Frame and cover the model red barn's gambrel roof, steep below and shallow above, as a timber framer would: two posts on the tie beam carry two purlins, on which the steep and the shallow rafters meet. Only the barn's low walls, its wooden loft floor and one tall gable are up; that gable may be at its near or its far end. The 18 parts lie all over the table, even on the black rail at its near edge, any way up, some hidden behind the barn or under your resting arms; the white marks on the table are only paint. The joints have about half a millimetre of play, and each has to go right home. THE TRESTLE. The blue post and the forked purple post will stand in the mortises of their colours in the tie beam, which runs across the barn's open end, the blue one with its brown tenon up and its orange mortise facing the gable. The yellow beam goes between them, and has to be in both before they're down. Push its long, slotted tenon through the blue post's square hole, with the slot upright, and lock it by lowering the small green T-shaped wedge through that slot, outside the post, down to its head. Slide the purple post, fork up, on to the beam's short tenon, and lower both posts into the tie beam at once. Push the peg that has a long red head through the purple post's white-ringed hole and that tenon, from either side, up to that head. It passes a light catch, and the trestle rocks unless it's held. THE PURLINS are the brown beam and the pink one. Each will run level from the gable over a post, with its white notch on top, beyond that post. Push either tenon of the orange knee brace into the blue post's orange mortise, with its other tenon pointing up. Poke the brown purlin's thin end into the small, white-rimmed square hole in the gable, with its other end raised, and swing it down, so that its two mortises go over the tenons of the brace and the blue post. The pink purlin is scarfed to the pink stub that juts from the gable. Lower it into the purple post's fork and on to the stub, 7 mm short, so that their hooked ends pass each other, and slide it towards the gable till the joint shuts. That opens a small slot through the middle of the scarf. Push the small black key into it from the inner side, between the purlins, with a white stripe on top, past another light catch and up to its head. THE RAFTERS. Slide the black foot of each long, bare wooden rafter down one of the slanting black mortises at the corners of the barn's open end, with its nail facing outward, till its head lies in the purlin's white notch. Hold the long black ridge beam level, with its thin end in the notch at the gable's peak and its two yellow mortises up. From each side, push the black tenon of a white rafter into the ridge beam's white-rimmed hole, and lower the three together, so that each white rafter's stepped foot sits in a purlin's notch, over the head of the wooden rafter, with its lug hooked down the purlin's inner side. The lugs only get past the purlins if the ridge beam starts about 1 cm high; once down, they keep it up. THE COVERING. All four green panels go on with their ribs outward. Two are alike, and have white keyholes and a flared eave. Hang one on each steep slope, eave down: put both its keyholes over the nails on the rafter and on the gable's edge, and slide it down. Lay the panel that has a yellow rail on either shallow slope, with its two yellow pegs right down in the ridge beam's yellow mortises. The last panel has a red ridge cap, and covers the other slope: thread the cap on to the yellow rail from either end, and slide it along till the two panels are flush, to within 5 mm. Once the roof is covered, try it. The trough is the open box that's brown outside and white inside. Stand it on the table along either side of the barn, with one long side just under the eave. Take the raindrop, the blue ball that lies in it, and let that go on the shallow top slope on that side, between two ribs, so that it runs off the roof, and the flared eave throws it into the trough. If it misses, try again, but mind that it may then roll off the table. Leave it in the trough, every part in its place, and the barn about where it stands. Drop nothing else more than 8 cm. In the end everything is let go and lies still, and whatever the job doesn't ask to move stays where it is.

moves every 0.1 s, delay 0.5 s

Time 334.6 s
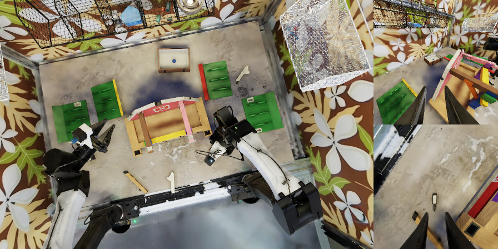C585 R529703244477594474422498563029 L429667265557517581582494444035

hold
hold
hold
hold
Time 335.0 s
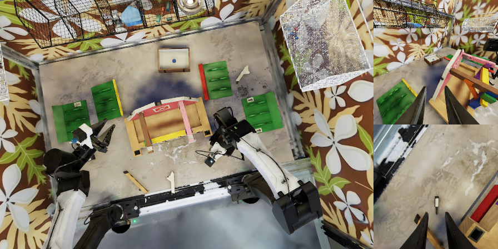C585 R529703242476593471423500563029 L429667265557517581582494444035

hold
hold
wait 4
R498509499
R497518498
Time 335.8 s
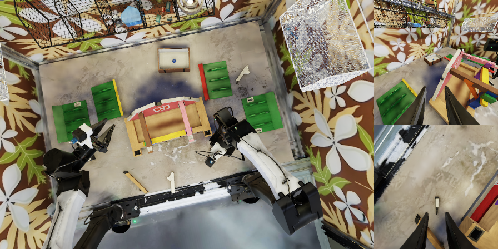C585 R529703242476593471423500564029 L429667265557517581582493444035

R495523498
R493524500
R492522502
R494516503
R494513503
R494512502
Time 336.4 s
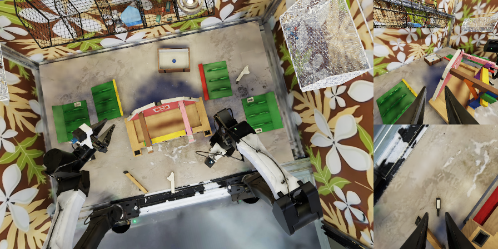C585 R530705241476593471423500564029 L429667265557517581582493444035

R494514499
R495514498
R495514499
R495513500
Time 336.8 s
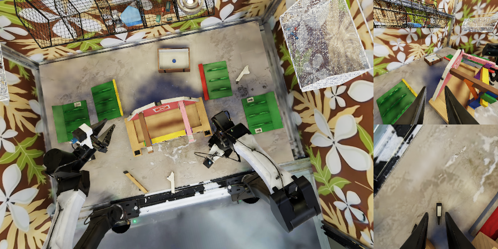C585 R529710240476593472423500564029 L429667265557517581582493444035

R495511500
R496508500
R496506500
R497505500
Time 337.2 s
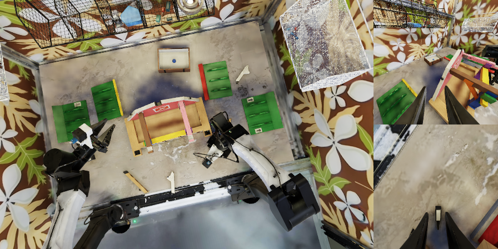C585 R528713240476593472423500564029 L429667265557517581582493444035

R498505499
R498505499
R498504499
R498502500
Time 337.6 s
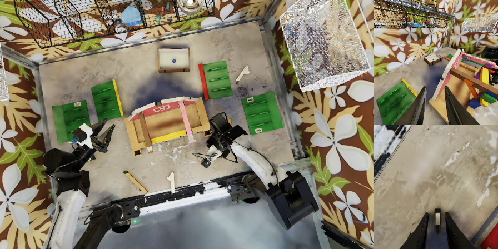C585 R527714240476593473423499564029 L429667265557517581582493444035

R499501500
hold
hold
hold
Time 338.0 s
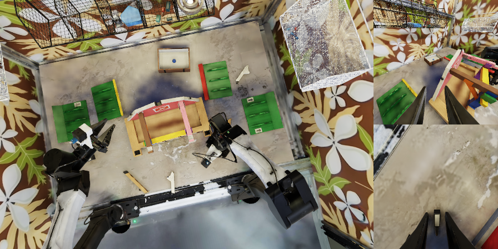C585 R527715240476593472423499564029 L429667265557517581582493444035

hold
R500500500499501500471
R500500500499501500471
R500500500500501500490
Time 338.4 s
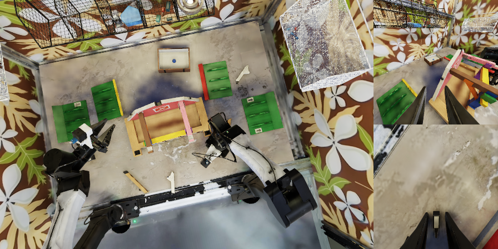C585 R526716240476593472423499564029 L429667265557517581582493444035

R500500500500501500491
R501500500500500500491
R501500500500500500491
hold
hold
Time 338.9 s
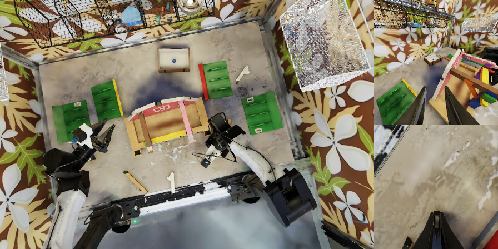C585 R526716240476593472423499564011 L429667265557517581582493444035

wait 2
R500494500
R500488500
R501478499
R501468500
R504459499502501501491
R509456494
R516453487501503499491
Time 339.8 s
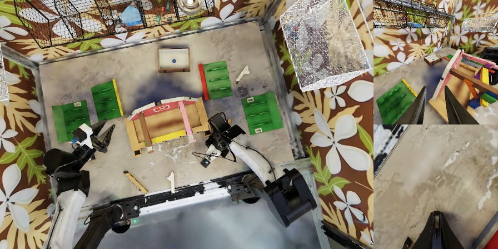C585 R526716240476593472423500564011 L429667265557517581582493444035

R518450485500503499491
R516441486500505498491
R514434487499507497491
R507429490499510496491
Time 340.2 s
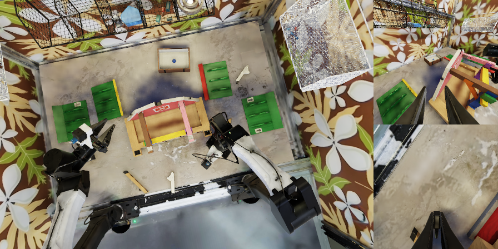C585 R527708239475593472424499564011 L429667265557517581582493444035

R503428492499513495491
R494432498498515494491
R487436503498517493491
R476448513498519492491
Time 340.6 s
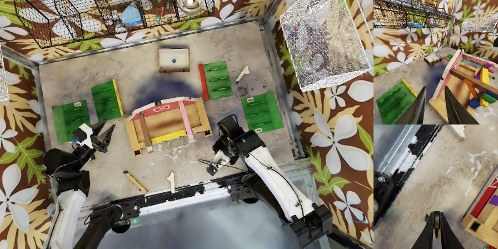C585 R531693236473593475426497567011 L429667265557517581582493444035

R469459521498521492491
R468474525499520492491
R469484527500518493491
R471489527502516494491
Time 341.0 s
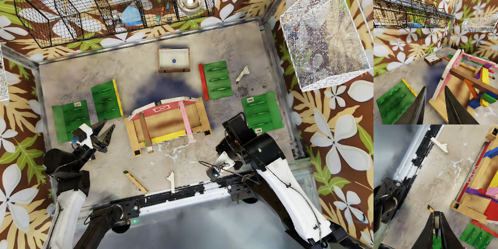C585 R528671237470593480434495575011 L429667265557517581582493444035

R470494528503514496491
R468496530504513497491
R467498531505512498491
R465502533505510498491
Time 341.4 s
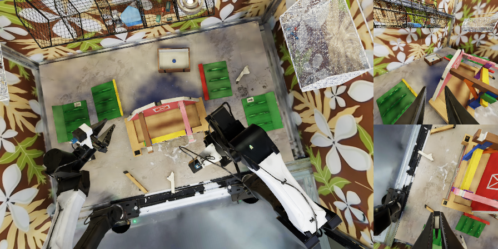C585 R516659243472594482446500584011 L429667265557517581582493444035

R465504533505509499491
R465506533506509499491
R465508533506508500491
R464510533506507500491
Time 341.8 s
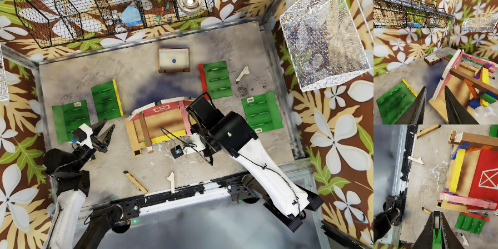C585 R506658251475595484457504590011 L429667265557517581582493444035

R467510531506506500491
R470512529506505501491
R473513525506504501491
R480507520506503501491
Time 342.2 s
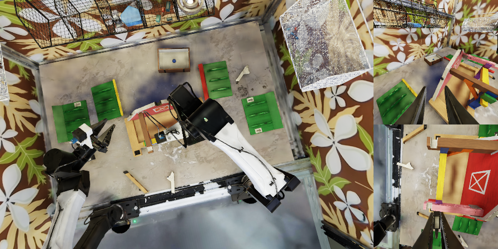C585 R495662259476596486465505593011 L429667265557517581582493444035

R481506519506502501491
R482505518506502502491
R482505518506502502491
R484505516506501501491
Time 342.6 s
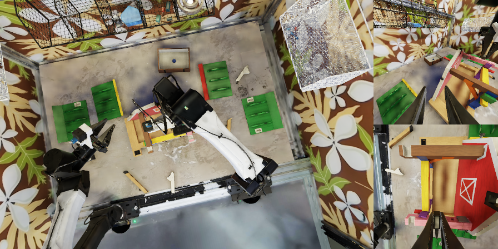C585 R486668266477596487470506595011 L429667265557517581582493444035

R488505514506501501491
R493504511506501501491
R496504510506501502490
R498506509505500501491
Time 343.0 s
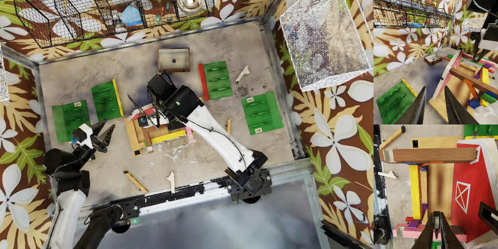C585 R482672270477597488471505596011 L429667265557517581582493444035

R498501509506500502491
R499493511507500503491
R502491510507501503491
R502488509507500503491
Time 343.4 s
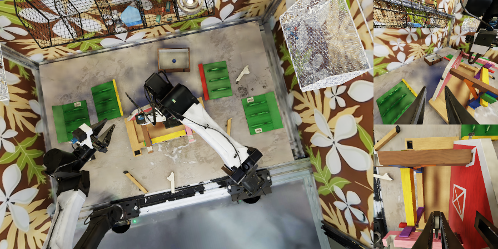C585 R479675272477597488472505596011 L429667265557517581582493444035

R501486509507500503490
R500483510508500504491
R500482510508500504491
R500482509508500504491
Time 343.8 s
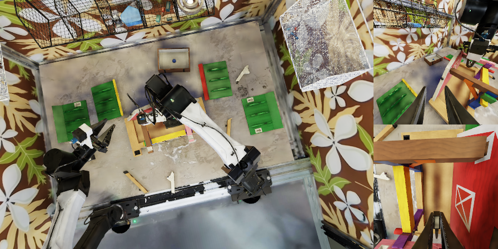C585 R479679272479597487472507596011 L429667265557517581582493444035

R501483509507500503491
R501484507506500503490
R500490506504500502491
R499495504503500501491
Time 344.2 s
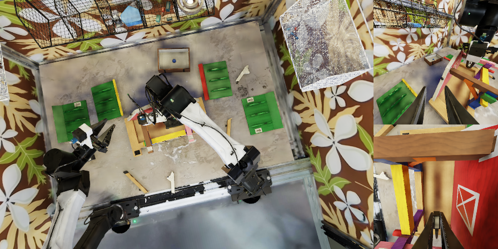C585 R480680271479597487472507596011 L429667265557517581582493444035

R498498503
R498499502
R498498501
hold
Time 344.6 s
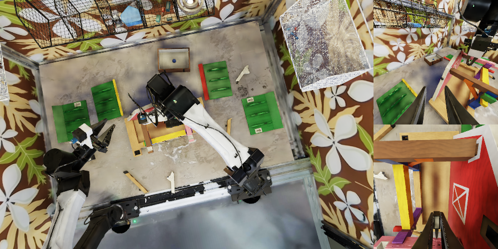C585 R480677273477597491472502596011 L429667265557517581582493444035

hold
R500502499
R500503498
R500503498
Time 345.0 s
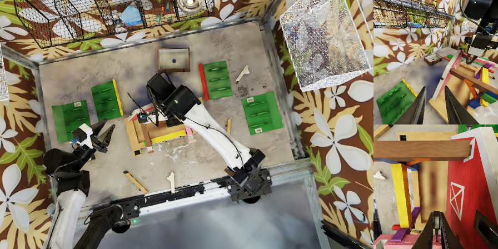C585 R480676274476597493472500596011 L429667265557517581582493444035

R500503499
R501503499
R500502499
R500502499
R500502499
R501502499
R501502499
R501502499
R503503500
R505503500
R504503500
R503500501
R501497502
R501496502
R501496501
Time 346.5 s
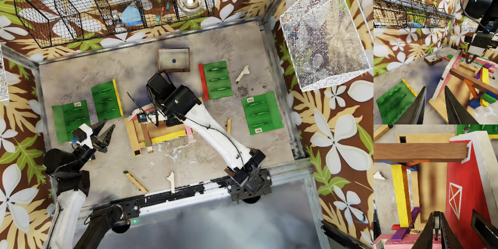C585 R480676274476597493472500596011 L429667265557517581582493444035

R501496501
R501497501
R501496500
R500496500
R499497500
R499498500
hold
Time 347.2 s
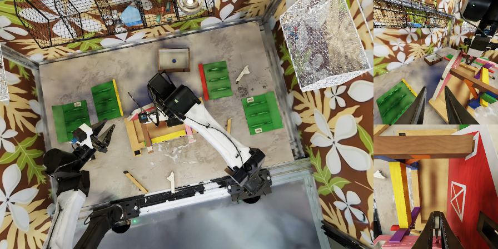C585 R481677274477597493472501596011 L429667265557517581582493444035

hold
R502499501500500501490
R505498501
R505499501
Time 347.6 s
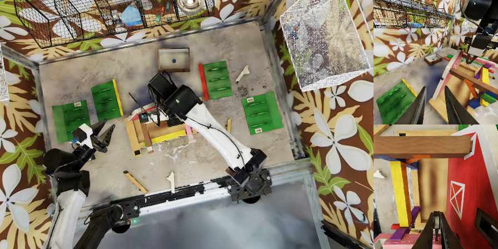C585 R481676274476597493472500596011 L429667265557517581582493444035

R503499500
hold
R500502499
R500502499
R500502499
R500502499
R500502499
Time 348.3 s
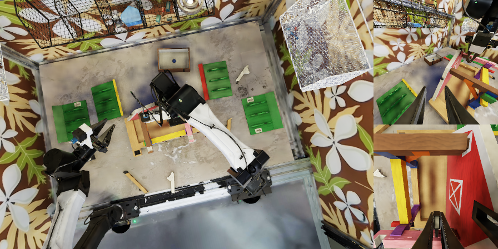C585 R482675275475597494473499596011 L429667265557517581582493444035

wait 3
R503501501
R506502502
R508501503
R510501503
R511501503
R512501504
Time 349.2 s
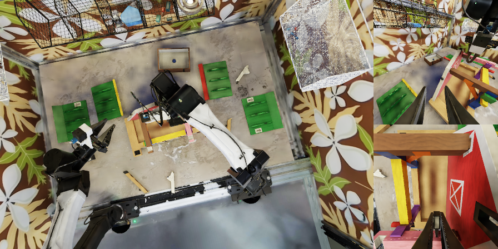C585 R482676274475597493472500596011 L429667265557517581582493444035

R515501505
R515502504
R514503502500500497490
R513503502500500496490
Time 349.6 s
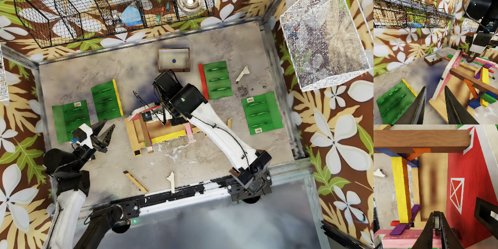C585 R483676275474596493472500596011 L429667265557517581582493444035

R512503502500501495490
R513504502501501494491
R516505503501502493491
R517505503501502492490
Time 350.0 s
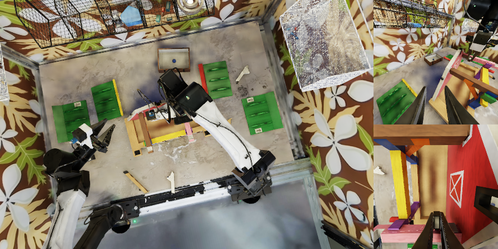C585 R487676276473596493472500596011 L429667265557517581582493444035

R517505504501502492491
R516505504501502492491
R516504504500502492491
R516504504500502492490
